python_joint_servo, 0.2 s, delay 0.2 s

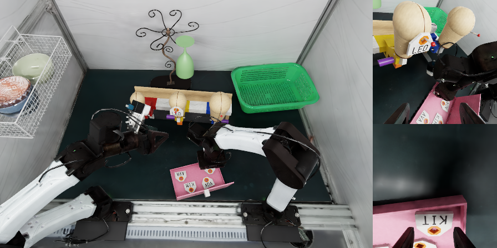R joints 50 100 58 -49 0 42, 181 -90 32, -1 -2 -100, 14 -99 2, 48. L joints -40 43 42 -25 14 -23, 194 94 266, 51 -75 -42, -60 -66 45, 61. Camera -153 -1 861, 54 1 -84, 2 -100 0
right.servo_j([0.874, 1.742, 1.005, -0.851, 0.003, 0.729])
right.gripper.move(0.048)
left.servo_j([-0.704, 0.746, 0.740, -0.441, 0.243, -0.398])
left.gripper.move(0.061)

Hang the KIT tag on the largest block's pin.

right.servo_j([0.877, 1.764, 1.003, -0.838, 0.004, 0.732])
right.gripper.move(0.056)
left.gripper.move(0.062)
